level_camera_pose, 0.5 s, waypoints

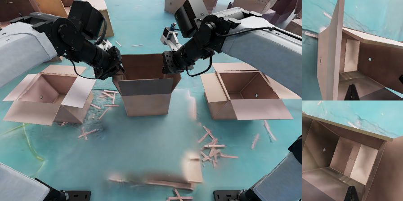R 45 333 364, -46 82 35, 86 30 42, 0. L -110 333 361, 43 82 37, 84 -52 17, 0. Camera 554, -1 82 57, 100 2 0
R511583341454582535586530542000 L472583340543582537584448517000

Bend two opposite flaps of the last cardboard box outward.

R526586341455581537586528543001 L457586338544581539584448514000
